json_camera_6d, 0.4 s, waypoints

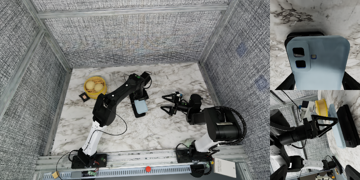R 175 79 874, -95 -19 27, 4 74 67, 94. L 30 74 973, 9 52 85, 97 -25 5, 74. Camera 921, -3 -55 -83
{"right": {"position": [0.175, 0.079, 0.874], "rotation": [0.323, -0.644, 0.693, 0.040, 0.741, 0.670], "gripper": 0.094}, "left": {"position": [0.030, 0.074, 0.973], "rotation": [-0.242, -0.817, 0.523, 0.966, -0.252, 0.054], "gripper": 0.074}}

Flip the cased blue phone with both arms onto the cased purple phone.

{"right": {"position": [0.175, 0.079, 0.874], "rotation": [0.324, -0.643, 0.693, 0.040, 0.742, 0.669], "gripper": 0.094}, "left": {"position": [0.015, 0.088, 0.971], "rotation": [-0.257, -0.795, 0.550, 0.966, -0.218, 0.136], "gripper": 0.060}}
